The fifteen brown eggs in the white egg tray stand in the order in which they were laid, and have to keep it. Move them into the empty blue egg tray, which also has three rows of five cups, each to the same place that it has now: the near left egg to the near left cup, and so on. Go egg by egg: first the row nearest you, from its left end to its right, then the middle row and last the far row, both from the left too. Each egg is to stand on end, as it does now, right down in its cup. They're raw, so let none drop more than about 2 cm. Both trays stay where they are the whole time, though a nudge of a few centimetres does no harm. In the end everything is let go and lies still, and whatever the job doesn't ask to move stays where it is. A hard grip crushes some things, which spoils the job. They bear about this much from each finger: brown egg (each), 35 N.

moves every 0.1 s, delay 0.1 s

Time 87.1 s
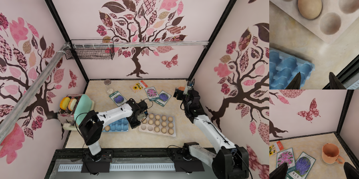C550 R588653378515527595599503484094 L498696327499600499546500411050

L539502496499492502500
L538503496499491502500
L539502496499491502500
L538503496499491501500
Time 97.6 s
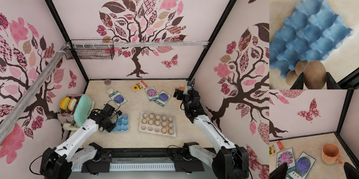C550 R588653378515527595599503484094 L457695325511597522569508428039

L499499506
L500499505
L500499505
L500498505
L500498504
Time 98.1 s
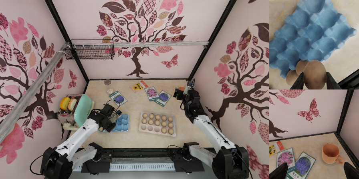C550 R588653378515527595599503484094 L457695325511597522570508429039

L501498504
L501497503
L501497503
L501497502
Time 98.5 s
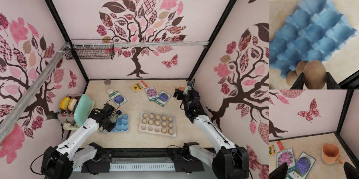C550 R588653378515527595599503484094 L457696326510597522570508429039

L501497502
L501497502
L501497502
L500498502
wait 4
L501507501498500501500
L501513501495500503500
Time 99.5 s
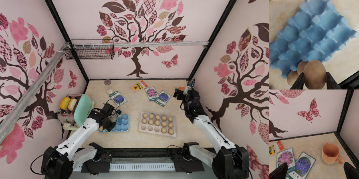C550 R588653378515527595599503484094 L457695326511597522571508430039

L501519501492500504500
L501522501490500504500
L501520500490500504500
L501518500491500504500
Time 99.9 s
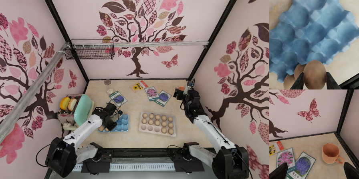C550 R588653378515527595599503484094 L457701327506599513570505429039

L501513500492500504500
L500510500493500503500
L500509499494500503500
L499509497494500503500
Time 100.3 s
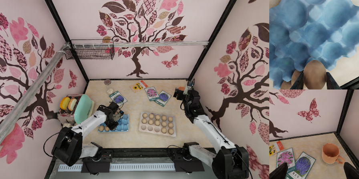C550 R588653378515527595599503484094 L457705328503600505570502429039

L499510496493500503500
L499509496493500503500
L499507496495500502500
L499505496496500502500
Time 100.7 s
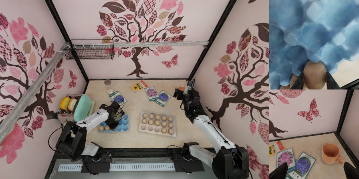C550 R588653378515527595599503484094 L458708328500600500570500429039

L499503496
L499502496
L499502496
L498501496
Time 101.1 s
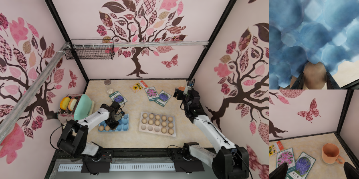C550 R588653378515527595599503484094 L458709328500600499570499429039

L498501496
L499501496
L499501496
L499501496
L498500497
L499500497
L499500498
hold
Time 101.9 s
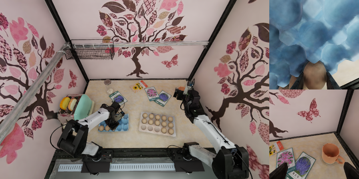C550 R588653378515527595599503484094 L457709328499600497570499429039

hold
R496497494499498500495 L500500499500500500514
R492495487498497499495 L500500499500500500511
R487497475492494499492 L500500499500500500506
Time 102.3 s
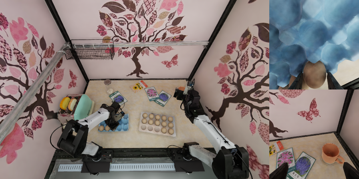C550 R588652377515527595599503484091 L457709328499600497570499429047

R482501467487491498492
R480511464482490497492 L500493500505500498500
R479519463479489497492 L500486500509500496500
R480530463477488496492 L498476499512502493500
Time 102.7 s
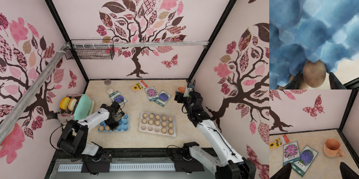C550 R584650369508534594600502491080 L457708328500600499570499429050

R481535463476488495492 L496472497513504492500
R482535463476488495492 L492471497506511491500
R482533464477487495492 L489472497500517491500
R483531464478487496492 L486470499496522490500
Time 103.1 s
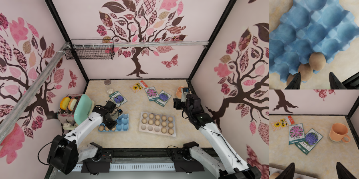C550 R577659359499553585600498503068 L455698329508599512569503428050

R483530463479487496492 L487465502496526487500
R482529463479487496492 L486465501497526484500
R482528463479486495492 L485468498497527482500
R483528464479486495495 L486469496500526480500
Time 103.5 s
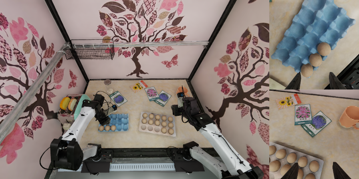C550 R572668349491569572599496516056 L447687332519598507558495419050

R484529464479486494500 L488467496503526478500
R484530463479485494500 L490466497507524478500
R484529463479485494500 L491465497510522477500
R484530463479485494500 L492465497514514485500
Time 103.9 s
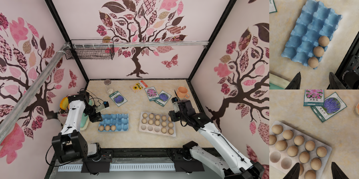C550 R566676340485581556595496530053 L438678333536593505543488411050

R485531463478485493500 L492464498518507493500
R487531465480485493500 L500473498514504496500
R490530468482487493500 L504481498510504497500
R493527472485489494500 L507491499505504496500
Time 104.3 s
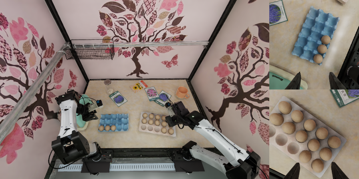C550 R560684332482591539589498545053 L434669333541590515538498408050

R498521478488493495500 L506496500503503496500
R500520482492495496500 L506496501503502496500
R501519484494495497500 L505496501503502496500
R501520485495495497500 L504497500502501497500
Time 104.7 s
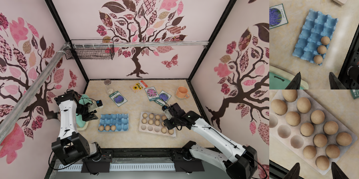C550 R558690327483594529586499551053 L435668333543589516536499407050

R500516488496496498500 L503497500
R499512491498496499500 L502498500
R499512491498496500500
R499512491498496500500
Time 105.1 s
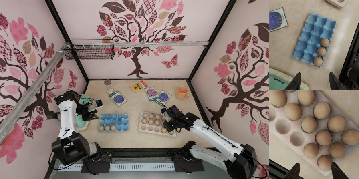C550 R557694325483595528585499553053 L435667333545588516536499407050

R499512491498496499500
R499509492498497499500
R500507493498497499500
R502505494
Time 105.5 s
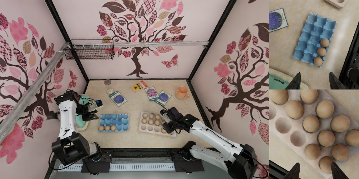C550 R557696324482594528583500555053 L435667333545588516536499407050

R502505494498499499500
R502505493497499499500
R503505493497499498500
R502504494497499498500
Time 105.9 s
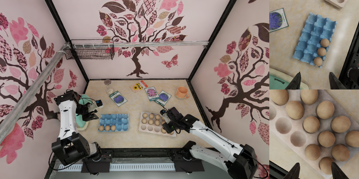C550 R556696324482594528583500555053 L435667333545588517536499407050

R502503494498499499500
R502503495
R502503496
R501501498
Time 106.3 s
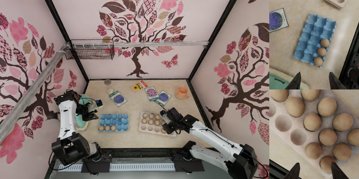C550 R557697323482595526583500556053 L435667333545588517536500407050

hold
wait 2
R499505500499499499500
R498511501498499498500
R496517501496499496500
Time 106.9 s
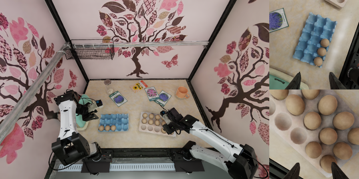C550 R557698322483595525583500556053 L435667333545588517536500407050

R495519503495499496500
R494517505494499495500
R495515506494500495500
R495511506495500496500
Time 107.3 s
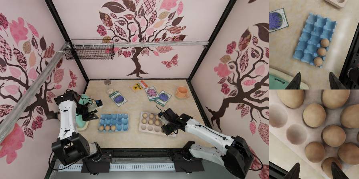C550 R557704321489598516582500558053 L435667333545588517536500407050

R494506507497500497500
R493502509498500498500
R493502509498501498500
R494503509498501498500
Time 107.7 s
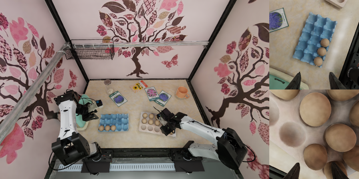C550 R557708321494599509581499558053 L435667333544588517536500407050

R495501508
R495500508500501500500
R495498508500501500500
R495498508
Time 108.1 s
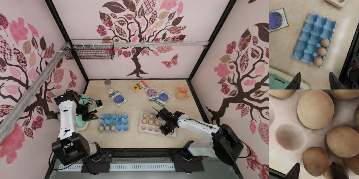C550 R557710321497600506581499558053 L435667333544588517536499407050

R495497508
R496497507
R496496507
R496496507
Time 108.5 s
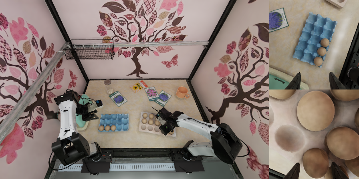C550 R556710322497600506581499558053 L435667333544588517536499407050

R496497506
R498499503
hold
hold
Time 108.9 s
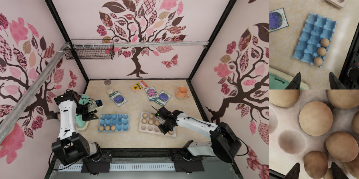C550 R555709323497600506581499558053 L435667333544588517536499407050

hold
R500500500500500500495
R500500501500500500495
R500500501500500500492
R500500501500500500492
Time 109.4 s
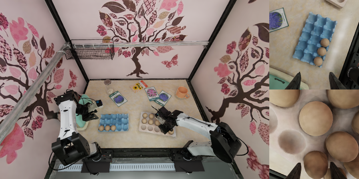C550 R555709323497600506581499558048 L435667333544588517536499407050

R500500500500500500492
R500499500501500500492
R500499500501500500493
R500499501501500500495
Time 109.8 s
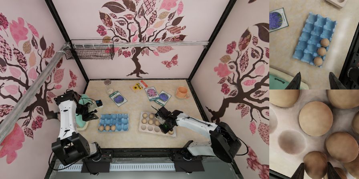C550 R555710323497600506581499558038 L435667333544588517536499407050

R501494501504501503495
R501488500507500505500
R501479499512500509506
R503475497515500512500
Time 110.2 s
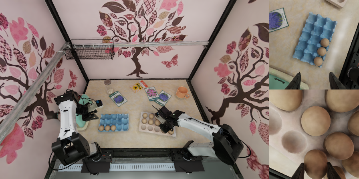C550 R554706324493599511581499558038 L435667333544588517536499407050

R503473495513500511500
R501472495511499509500
R490476496505495504500
R480477497501491501500
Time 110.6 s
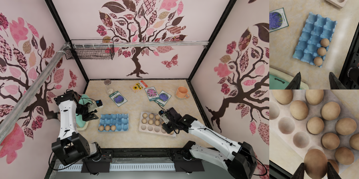C550 R554696324480594527581500558038 L435667333544588517536499407050

R468481500499490500500
R462487501499491501500
R461495500496493497500
R460497502494495495500
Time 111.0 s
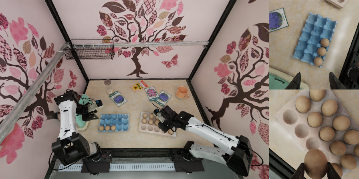C550 R544691324478595524574501567038 L435667333544588517536499407050

R458496505493497494500
R460497504494498493500
R463498501494499493500
R464500499495500493500
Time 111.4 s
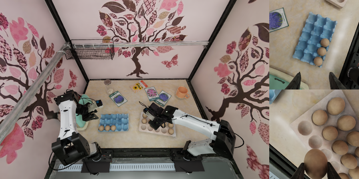C550 R529690326482597515570502572038 L435667333544588517536499407050

R465500499495501493500
R465501499496501493500
R466501500497501494500
R466501500498501494500
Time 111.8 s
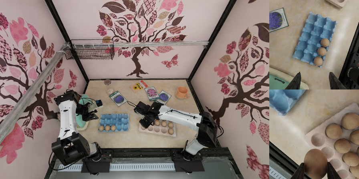C550 R513690327487599509568502573038 L435667333544588517536499407050

R467501500498502494500
R466501500499502494500
R467502500499503495500
R468503499500503495500
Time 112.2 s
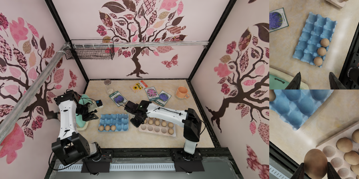C550 R501689328488599508569502573038 L435667333544588517536499407050

R468503499500504496500
R468503500501504497500
R468504500501503498500
R468504500501503498500
